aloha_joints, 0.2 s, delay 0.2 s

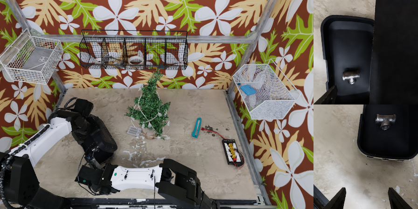R joints 78 120 89 -31 22 32, 157 174 67, 44 36 -82, 66 -75 2, 66. L joints -12 90 69 -51 -4 -52, 342 241 118, 32 0 -95, 59 -78 20, 91. Camera -104 -75 877, 64 0 -77, 0 -100 0
[-0.206, 1.564, 1.211, -0.885, -0.065, -0.903, 1.00, 1.367, 2.086, 1.557, -0.548, 0.376, 0.550, 0.73]

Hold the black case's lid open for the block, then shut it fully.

[0.052, 1.334, 0.907, -0.682, 0.157, -0.664, 1.00, 1.372, 2.037, 1.556, -0.557, 0.411, 0.567, 0.73]
